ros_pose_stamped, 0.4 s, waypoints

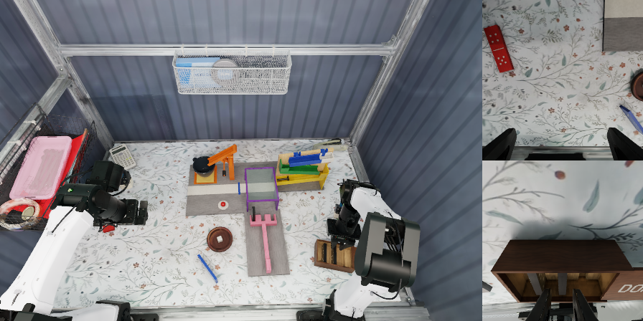R 214 -362 63, -25 5 -97, -22 -98 1, 20. L 254 284 218, 29 1 -96, 0 -100 -1, 88. Camera -113 -45 925, 63 0 -78, -2 -100 -1
right_pose: {position: {x: 0.2141, y: -0.3625, z: 0.0630}, orientation: {x: -0.985, y: 0.110, z: 0.130, w: 0.011}}
right_gripper: {position: 0.0200}
left_pose: {position: {x: 0.2535, y: 0.2844, z: 0.2180}, orientation: {x: -0.989, y: 0.000, z: -0.149, w: 0.005}}
left_gripper: {position: 0.0881}

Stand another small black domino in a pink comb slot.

right_pose: {position: {x: 0.2140, y: -0.3628, z: 0.0559}, orientation: {x: -0.985, y: 0.111, z: 0.129, w: 0.011}}
left_pose: {position: {x: 0.2537, y: 0.2843, z: 0.2182}, orientation: {x: -0.989, y: 0.000, z: -0.149, w: 0.004}}
left_gripper: {position: 0.0884}
